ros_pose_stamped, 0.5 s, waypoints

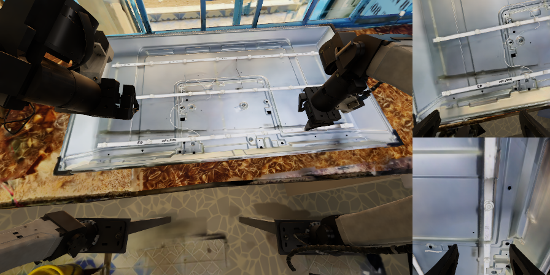R 321 -305 79, 1 0 -100, -99 -11 -1, 61. L 272 190 225, 38 -3 -92, -9 -100 -1, 92. Camera 61 -12 552, 38 0 -92, 1 -100 0
right_pose: {position: {x: 0.3212, y: -0.3055, z: 0.0793}, orientation: {x: -0.744, y: 0.669, z: -0.004, w: 0.002}}
right_gripper: {position: 0.0609}
left_pose: {position: {x: 0.2721, y: 0.1903, z: 0.2245}, orientation: {x: 0.979, y: -0.047, z: 0.197, w: 0.004}}
left_gripper: {position: 0.0923}

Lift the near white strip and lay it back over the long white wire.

right_pose: {position: {x: 0.2937, y: -0.3076, z: 0.1592}, orientation: {x: -0.746, y: 0.666, z: 0.001, w: -0.005}}
right_gripper: {position: 0.0927}
left_pose: {position: {x: 0.2715, y: 0.1909, z: 0.2242}, orientation: {x: 0.979, y: -0.048, z: 0.196, w: 0.005}}
left_gripper: {position: 0.0932}
